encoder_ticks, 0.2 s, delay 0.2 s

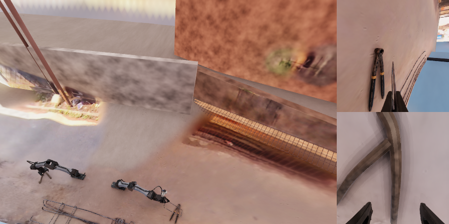R joints -81 136 116 -70 0 30, 75 -765 53, 0 0 -100, -93 36 0, 64. L joints 81 150 133 -10 -15 -90, 64 1020 135, -12 88 -45, 8 46 88, 7. Camera 646 1150 2292, -68 -16 -71, -22 98 0
1128,3601,3372,1249,2044,2391,64,2974,3758,3558,1933,1883,1030,7

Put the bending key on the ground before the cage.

1131,3605,3351,1264,2044,2388,63,2974,3782,3569,1929,1886,1050,0
